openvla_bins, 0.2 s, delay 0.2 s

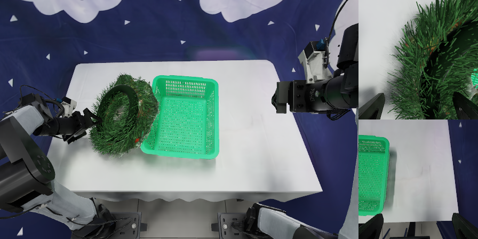R 282 -46 481, 2 0 100, 100 1 -2, 92. L -330 27 738, 42 4 91, 79 -51 -34, 92. Camera 727, 0 -49 -87

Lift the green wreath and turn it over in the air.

128 128 128 128 128 128 255 128 128 128 128 128 128 255
